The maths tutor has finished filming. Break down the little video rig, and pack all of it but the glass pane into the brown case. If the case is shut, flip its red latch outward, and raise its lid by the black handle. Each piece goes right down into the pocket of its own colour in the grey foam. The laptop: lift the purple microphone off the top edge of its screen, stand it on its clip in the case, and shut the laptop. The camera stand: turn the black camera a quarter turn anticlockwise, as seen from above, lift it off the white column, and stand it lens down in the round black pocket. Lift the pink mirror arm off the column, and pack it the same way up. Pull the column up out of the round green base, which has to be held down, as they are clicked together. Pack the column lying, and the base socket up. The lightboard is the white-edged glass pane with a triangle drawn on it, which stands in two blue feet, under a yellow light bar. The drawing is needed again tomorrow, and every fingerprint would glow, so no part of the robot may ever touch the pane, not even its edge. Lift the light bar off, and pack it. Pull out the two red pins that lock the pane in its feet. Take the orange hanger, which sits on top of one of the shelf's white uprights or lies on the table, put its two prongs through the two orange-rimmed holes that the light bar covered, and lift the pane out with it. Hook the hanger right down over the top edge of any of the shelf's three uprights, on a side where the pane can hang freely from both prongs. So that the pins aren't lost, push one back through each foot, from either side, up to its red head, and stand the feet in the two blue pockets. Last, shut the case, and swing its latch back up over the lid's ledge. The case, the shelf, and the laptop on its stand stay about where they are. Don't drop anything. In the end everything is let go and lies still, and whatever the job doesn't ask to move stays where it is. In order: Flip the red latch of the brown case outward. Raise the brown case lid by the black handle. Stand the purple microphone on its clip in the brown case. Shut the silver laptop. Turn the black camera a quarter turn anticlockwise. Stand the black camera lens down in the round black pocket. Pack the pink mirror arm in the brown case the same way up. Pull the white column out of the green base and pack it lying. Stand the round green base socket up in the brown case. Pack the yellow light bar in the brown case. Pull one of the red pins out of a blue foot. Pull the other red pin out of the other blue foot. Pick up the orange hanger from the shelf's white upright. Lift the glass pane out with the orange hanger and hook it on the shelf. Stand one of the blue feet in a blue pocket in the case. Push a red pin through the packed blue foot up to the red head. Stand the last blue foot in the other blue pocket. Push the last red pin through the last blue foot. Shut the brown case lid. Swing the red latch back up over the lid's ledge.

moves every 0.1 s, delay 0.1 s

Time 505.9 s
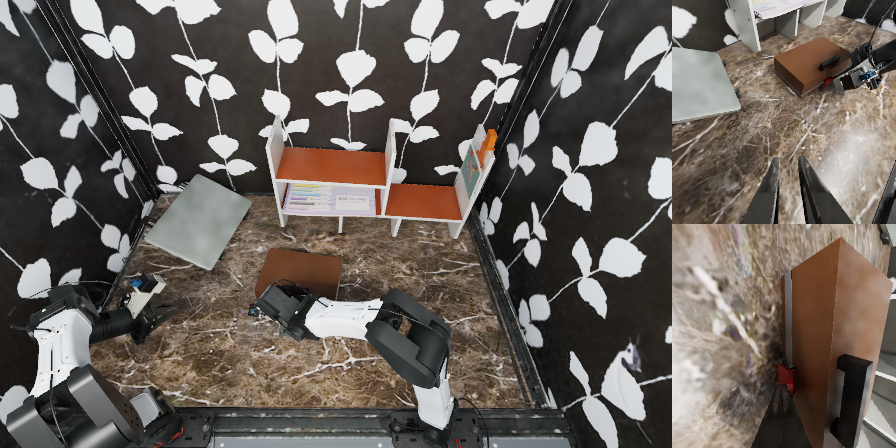C550 R473713356484581556516446583000 L406683343558557558572498430021

R497500496
R498501497
R499502497
R500503497
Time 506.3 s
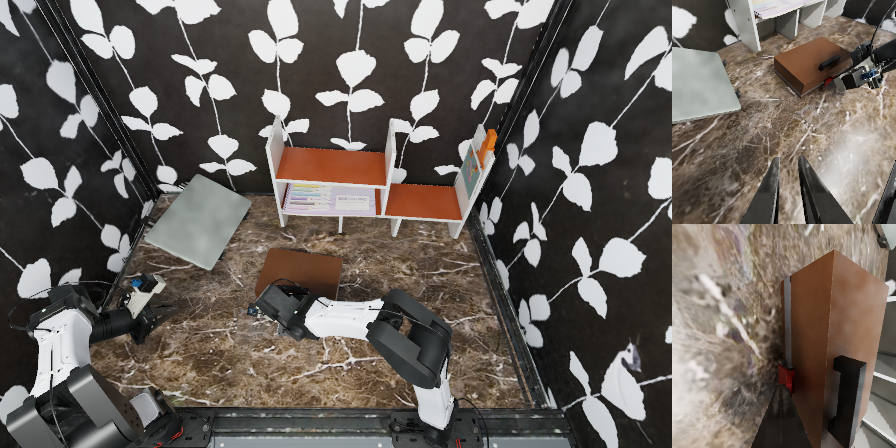C550 R472712356483581556516447583000 L406683343558557558572498430021

R501503498
R501503498
R502503499
R502503499
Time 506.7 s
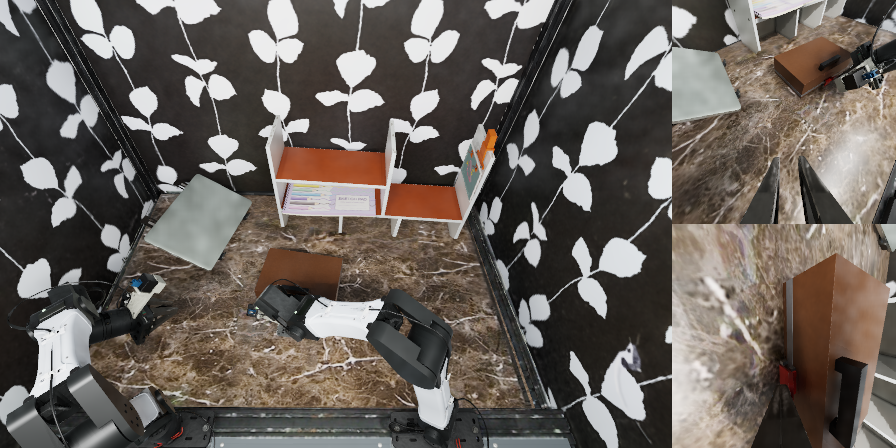C550 R471712356482582555515447583000 L406683343558557558572498430021

R507498489497500496500
R511493478494500493500
R509473477492501498540
R505453482491503504540
R517448490488506510536
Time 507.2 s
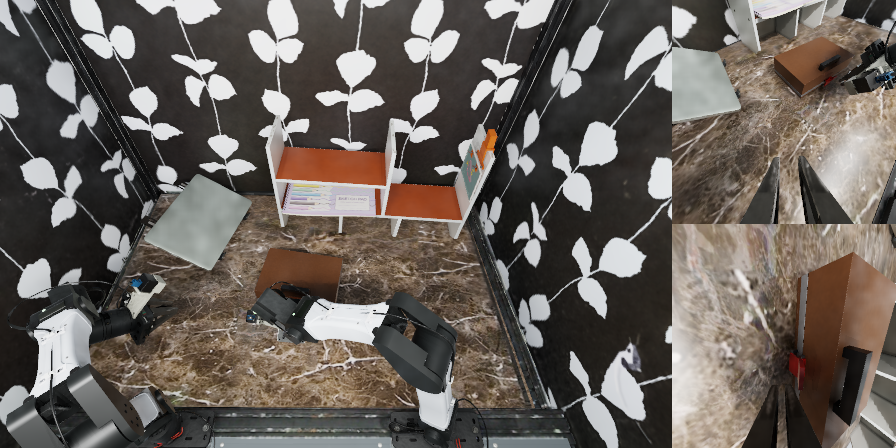C550 R473708350484585551512451586019 L406683343558557558572498430021

R531453493484509511516
R545472493482509509500
R549486492481509506500
R543497488483506504500
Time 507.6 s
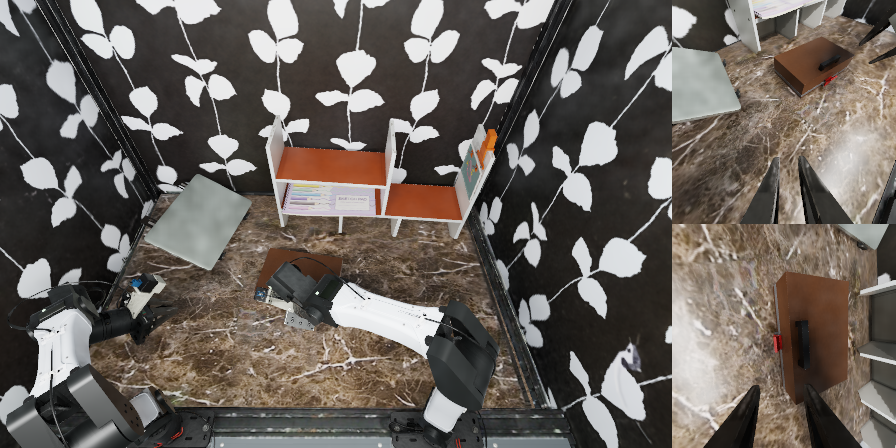C550 R480690350475586544524462589045 L406683343558557558572498430021

R543504487484506503500
R545505490485507504500
R545503493486508504500
R543502493486507505500
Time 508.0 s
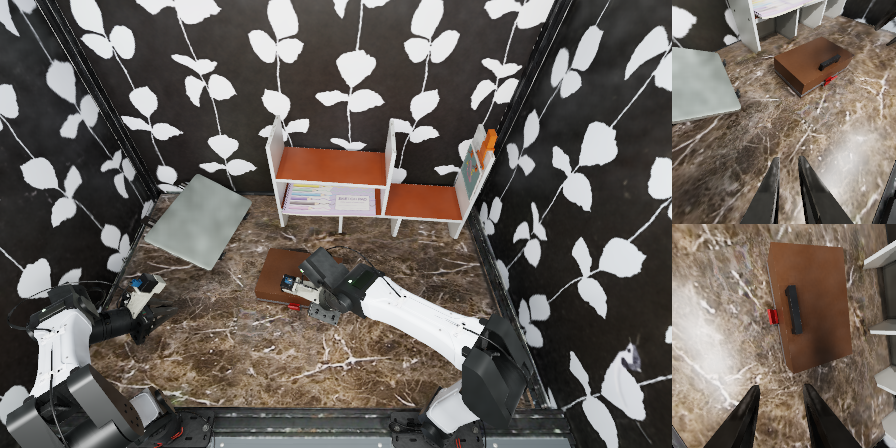C550 R494686349472589536534474591045 L406683343558557558572498430021

R538504491486505505500
R534508488486504505500
R526510488487502503500
R520508489488502503500
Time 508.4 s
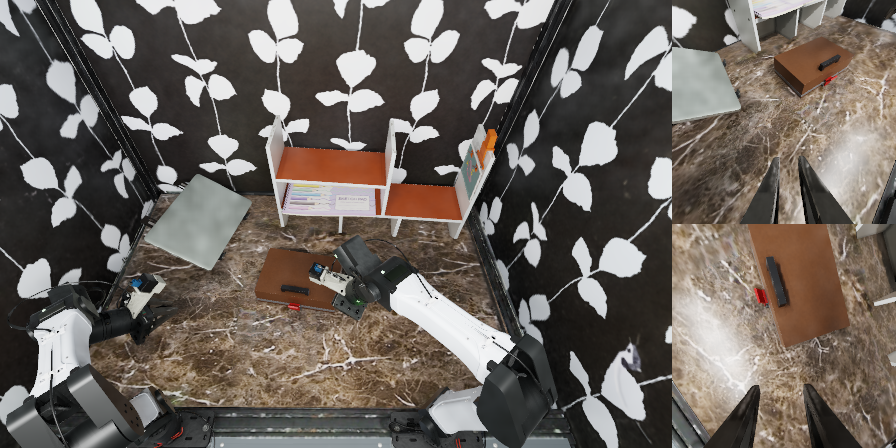C550 R506684349469590530544486589045 L406683343558557558572498430021

R516508492490502503500
R515507494491502503500
R513506495493502502500
R512506494493501502500
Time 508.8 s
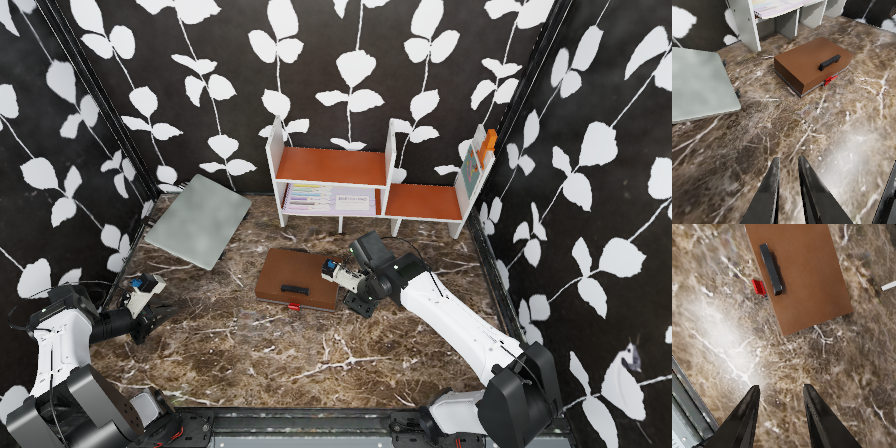C550 R511683349467591525548493588045 L406683343558557558572498430021

R511506494493501502500
R511506495494501502500
R510506496494501502500
R507506495495501501500
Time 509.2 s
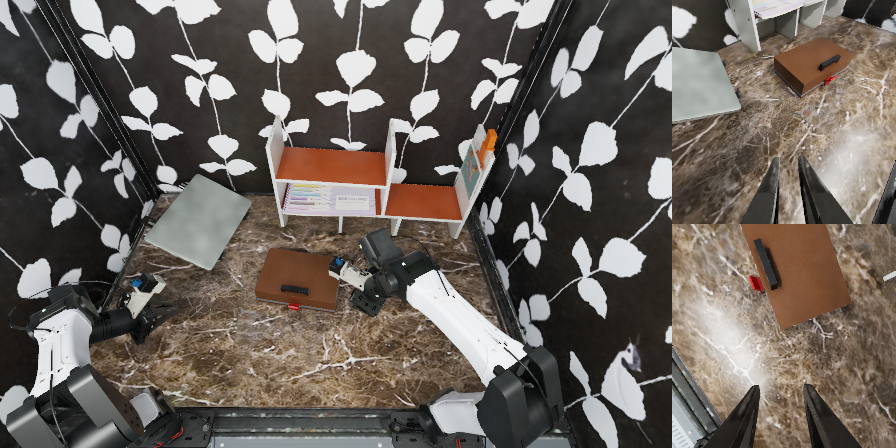C550 R514683349465591523550497587045 L406683343558557558572498430021

R504507495495500500500
R502507494496499500500
R502506495496499500500
R502506496497500500500
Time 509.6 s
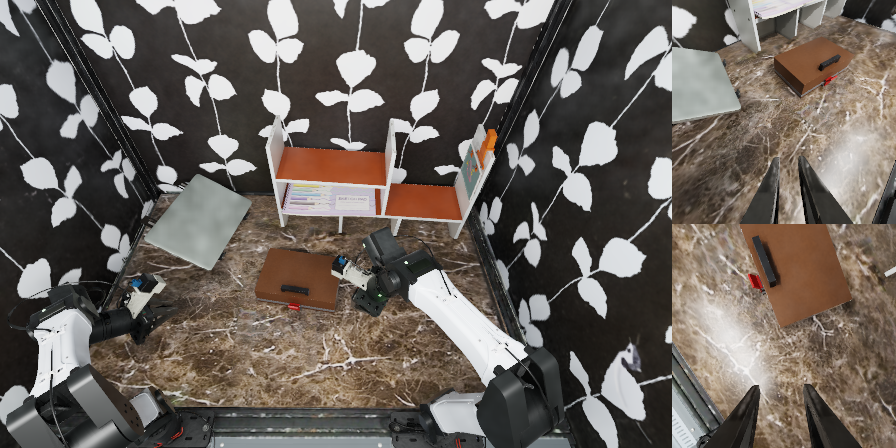C550 R515683349465591522550498586045 L406683343558557558572498430021

R502506496497500500500
R502506497
R502506497
R501504498
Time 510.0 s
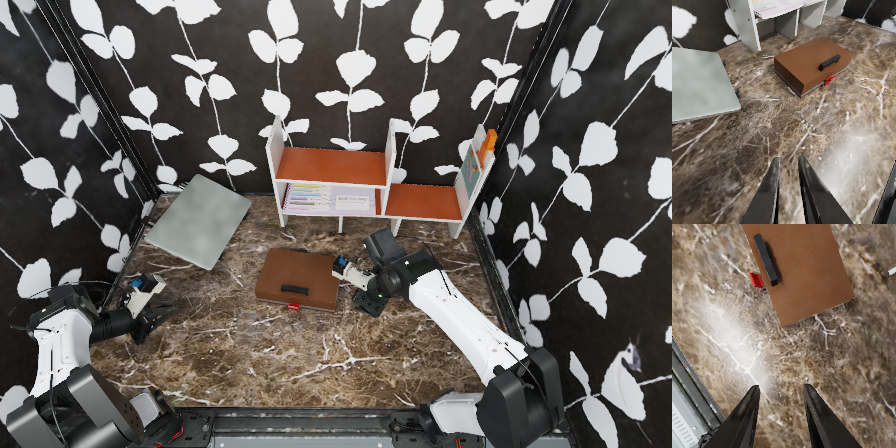C550 R515684348465591521550500586045 L406683343558557558572498430021

R501503499
hold
hold
hold
